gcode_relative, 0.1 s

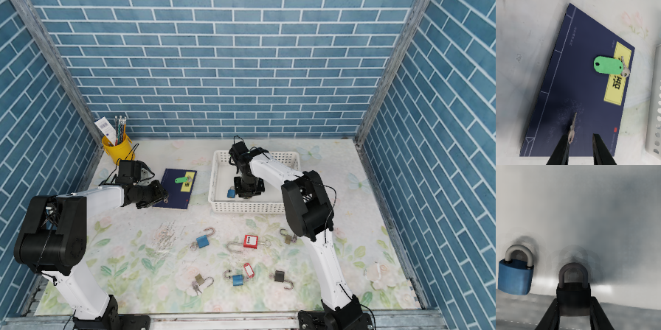R 430 -68 29, 16 5 -99, 11 -99 -3, 31. L 416 238 52, 52 -30 -80, 19 -87 45, 24. Camera -130 -51 868, 64 -2 -77, -1 -100 1

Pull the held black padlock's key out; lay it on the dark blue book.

T1 G91 G1 X-0.2 Y0.2 Z0.3 A-0.1 B-0.1 C0.0 S42.0
T2 G91 G1 X-0.3 Y0.0 Z-0.1 A0.0 B0.0 C0.0 S25.2
